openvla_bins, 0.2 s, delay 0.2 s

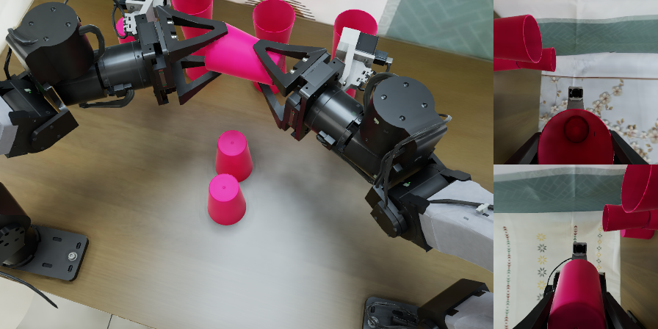R 22 -124 572, -72 -63 29, 1 40 91, 50. L -36 -144 582, 96 -24 11, 0 -42 -91, 61. Camera 705, -1 -40 -92

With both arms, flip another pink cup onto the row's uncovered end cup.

128 128 129 127 128 129 250 126 127 129 128 127 129 164
